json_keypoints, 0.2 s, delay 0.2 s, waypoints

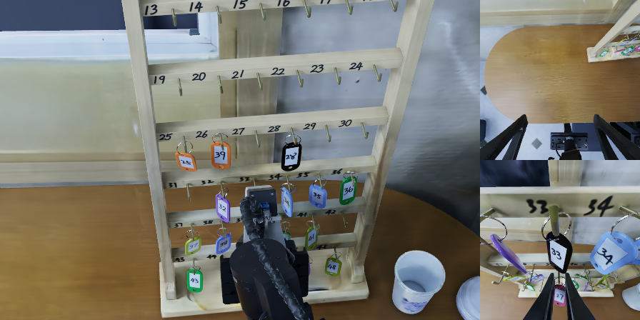R 471 -23 197, 92 10 -37, 10 -99 0, 17. L 272 278 321, 48 1 -88, 1 -100 -1, 93. Camera -4 4 949, 62 -1 -78, 0 -100 1
{"right": {"points": [360.5, -34.4, 241.7, 469.5, -4.7, 197.1, 473.3, -41.2, 197.2]}, "left": {"points": [214.5, 276.6, 426.5, 272.4, 221.2, 320.8, 271.8, 334.3, 321.8]}}

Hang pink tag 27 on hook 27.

{"right": {"points": [357.7, -32.3, 246.9, 467.0, -4.5, 202.7, 470.5, -37.1, 202.9]}, "left": {"points": [214.4, 276.6, 426.6, 272.3, 221.1, 320.8, 271.7, 334.3, 321.8]}}
